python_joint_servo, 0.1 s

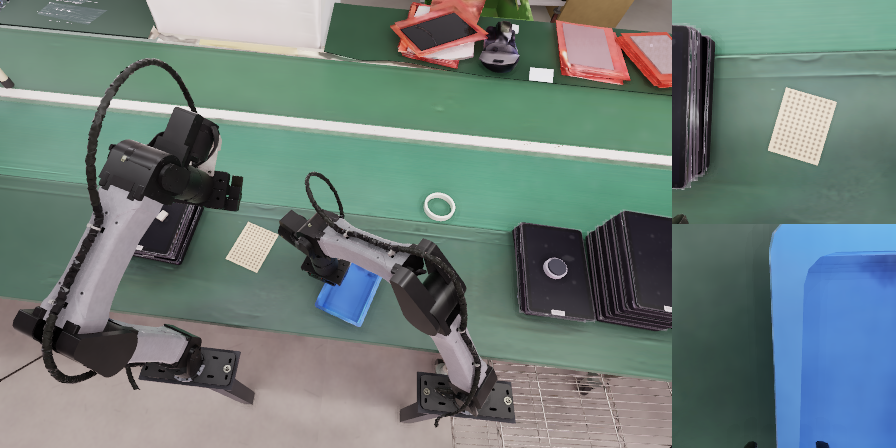R joints 57 126 99 -67 5 76, 233 18 38, 3 -11 -99, -34 -94 9, 27. L joints -17 78 98 -84 -8 -13, 277 251 305, 46 1 -89, -2 -100 -2, 93. Camera -120 -15 931, 49 3 -87, 10 -99 2
right.servo_j([0.986, 2.195, 1.726, -1.176, 0.086, 1.335])
right.gripper.move(0.027)
left.servo_j([-0.290, 1.368, 1.713, -1.459, -0.144, -0.232])
left.gripper.move(0.093)

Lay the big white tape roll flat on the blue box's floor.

right.gripper.move(0.028)
